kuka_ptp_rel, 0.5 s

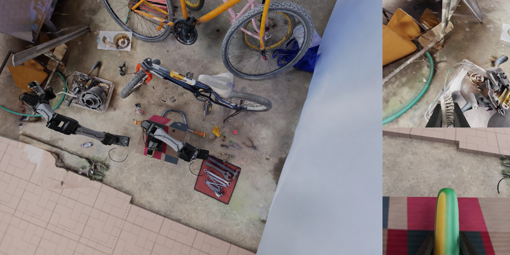R joints 67 99 87 -89 -45 -112, -5 -26 320, -71 16 -68, 13 99 10, 30. L joints 68 121 100 -21 34 22, 296 819 282, 74 35 -57, 48 -87 8, 14. Camera 99 -269 1445, 8 1 -100, 17 -99 1

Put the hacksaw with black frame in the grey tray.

R: PTP_REL {A1 0.02, A2 -0.03, A3 -1.75, A4 1.86, A5 0.26, A6 -0.17}
R: GRIP(0.0)
L: PTP_REL {A1 -0.81, A2 2.74, A3 -8.69, A4 5.60, A5 -3.28, A6 2.41}
L: GRIP(0.0)
